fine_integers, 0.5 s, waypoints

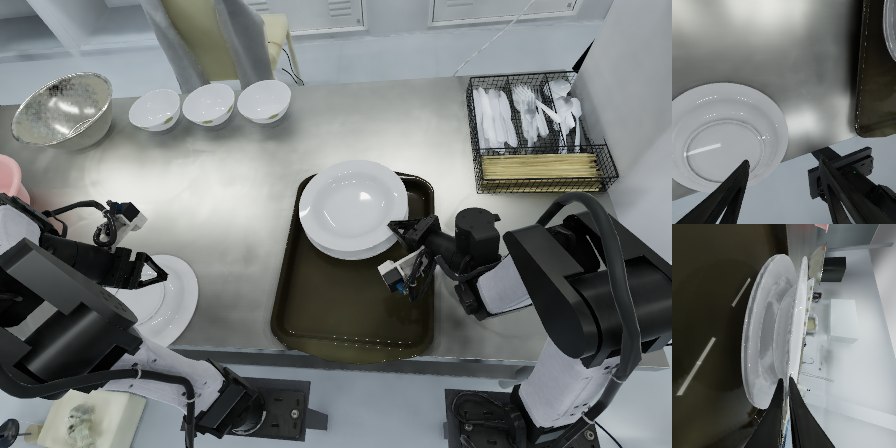R 338 -30 70, 58 76 -29, 16 24 96, 4. L 207 427 125, 19 -31 -93, -15 -95 28, 68. Camera -24 -23 713, 49 15 -86, 7 -99 -13
33803,-2984,7001,7031,21346,15764,380,20651,42692,12466,28185,-1781,3078,6828

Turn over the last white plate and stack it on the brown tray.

33408,-3246,6430,7072,21423,15746,1508,17473,42687,11900,23646,8922,1677,7096
